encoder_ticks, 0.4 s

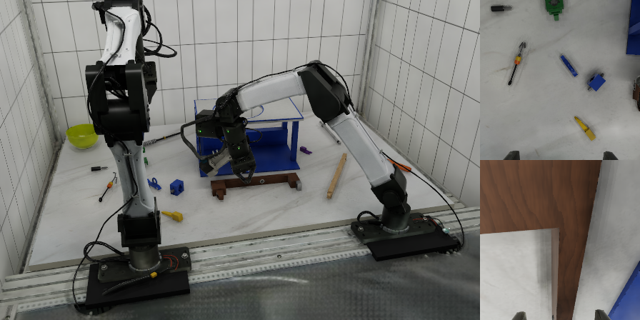R joints 55 130 107 -72 16 -33, 277 11 41, 17 -23 -96, 98 0 17, 42. L joints -5 80 102 -91 -2 -4, 268 285 297, 35 0 -94, -2 -100 -1, 51. Camera -759 259 685, 85 -19 -49, -22 -98 0
2675,3528,3261,1231,2229,1672,42,1995,2960,3208,1014,2026,2001,51

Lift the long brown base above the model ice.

2660,3538,3221,1271,2236,1650,42,1995,2960,3208,1014,2026,2001,51
